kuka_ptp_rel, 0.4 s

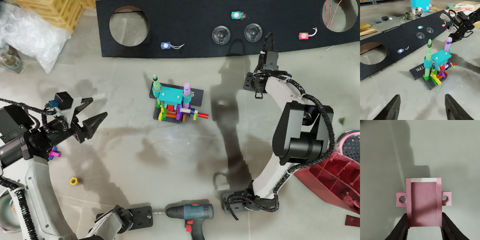R joints -14 117 78 -27 5 10, 449 -358 41, 37 -18 -91, -42 -91 1, 42. L joints 26 79 71 -53 67 59, 327 219 295, 58 -74 -34, -79 -61 -1, 59. Camera 87 17 829, 30 -5 -95, -15 -99 0

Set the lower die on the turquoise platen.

R: PTP_REL {A1 -0.09, A2 -0.07, A3 -0.02, A4 -0.04, A5 -0.04, A6 -0.08}
R: GRIP(0.0)
L: PTP_REL {A1 0.00, A2 0.00, A3 0.00, A4 0.00, A5 -0.05, A6 0.00}
L: GRIP(60.1)
